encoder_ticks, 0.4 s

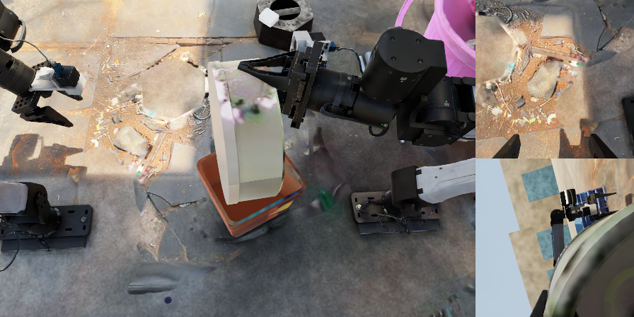R joints 80 58 59 -3 11 105, 94 -48 404, 35 94 -2, -25 7 -97, 13. L joints -3 77 67 -83 30 97, 194 303 173, -9 -50 -86, -99 17 0, 63. Camera -200 -17 781, 40 -3 -92, -5 -100 1
2958,2705,2723,2016,2170,3243,13,2009,2928,2807,1101,2395,3157,63

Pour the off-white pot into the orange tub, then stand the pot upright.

2951,2659,2585,2263,2163,3351,0,2009,2928,2807,1101,2395,3157,62
